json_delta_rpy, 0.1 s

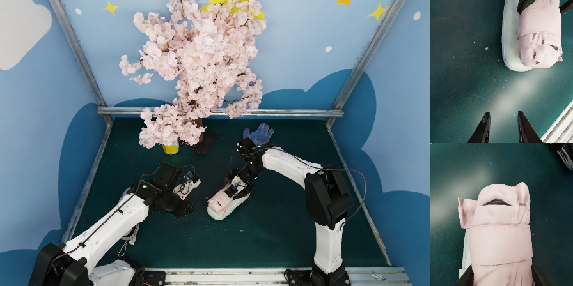R 285 -11 84, -27 57 -78, 67 69 28, 51. L 217 135 117, 22 -44 -87, -65 -73 20, 30. Camera -122 67 891, 63 -3 -78, -1 -100 3

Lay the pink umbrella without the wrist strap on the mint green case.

{"right": {"position": {"x": -0.8, "y": -0.9, "z": -2.4}, "grip": 0.49}, "left": {"grip": 0.34}}
